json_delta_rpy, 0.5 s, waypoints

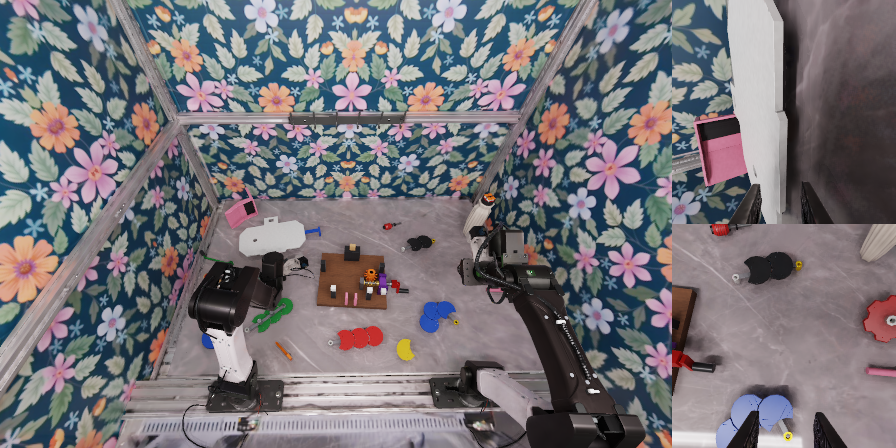R 267 -310 212, 57 0 -82, 2 -100 1, 34. L 426 277 38, 88 16 -45, -44 -9 -89, 26. Camera -119 62 883, 64 -1 -77, -1 -100 0

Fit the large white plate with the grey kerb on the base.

{"right": {"position": {"x": 3.0, "y": -0.7, "z": -2.1}, "rotation": {"roll": 0.1, "pitch": -0.5, "yaw": -0.5}, "grip": 0.35}, "left": {"position": {"x": 22.3, "y": 5.8, "z": -12.5}, "rotation": {"roll": 0.0, "pitch": 0.0, "yaw": 0.1}}}
